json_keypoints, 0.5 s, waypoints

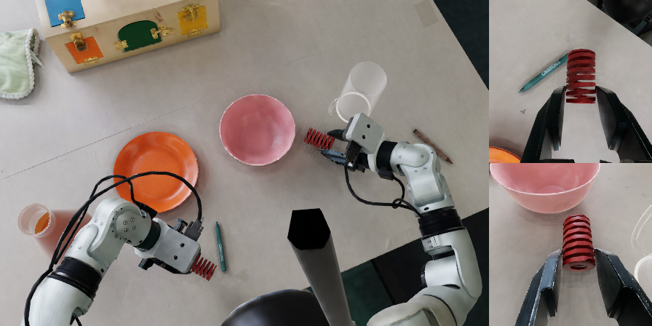R 328 -213 38, 60 61 -52, 71 -71 -1, 30. L 207 82 47, -42 -44 -79, -69 72 -3, 30. Camera 82 30 925, 28 -10 -96, -32 -95 0
{"right": {"points": [255.4, -285.9, 100.5, 310.0, -195.7, 38.1, 345.0, -230.9, 37.6]}, "left": {"points": [257.6, 134.4, 142.4, 190.2, 99.6, 46.2, 224.5, 63.9, 47.9]}}

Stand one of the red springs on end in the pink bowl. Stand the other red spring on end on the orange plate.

{"right": {"points": [259.7, -276.7, 181.4, 302.8, -194.4, 104.7, 320.8, -200.5, 110.9]}, "left": {"points": [272.6, 121.9, 203.5, 261.1, 103.3, 85.1, 267.6, 84.8, 89.0]}}
